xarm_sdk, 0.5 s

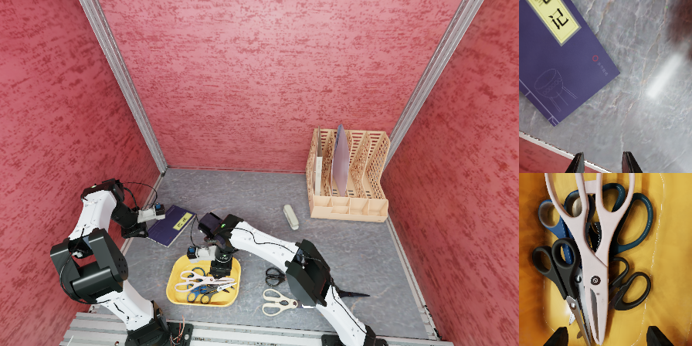R 192 148 73, -20 28 -94, 98 12 -17, 55. L 285 435 129, 7 -15 -99, -86 -51 1, 29. Camera -86 -17 862, 69 5 -72, 7 -100 0
right.set_servo_cartesian([191.7, 147.8, 73.2, -169.5, -17.1, 94.1])
right.set_gripper_position(509)
left.set_servo_cartesian([285.4, 435.0, 128.9, 179.1, -9.6, -59.5])
left.set_gripper_position(268)

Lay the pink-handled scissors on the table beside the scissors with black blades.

right.set_servo_cartesian([186.4, 159.8, 87.0, -168.5, -20.7, 93.6])
right.set_gripper_position(511)
left.set_servo_cartesian([285.3, 434.9, 129.0, 179.2, -9.5, -59.5])
left.set_gripper_position(273)
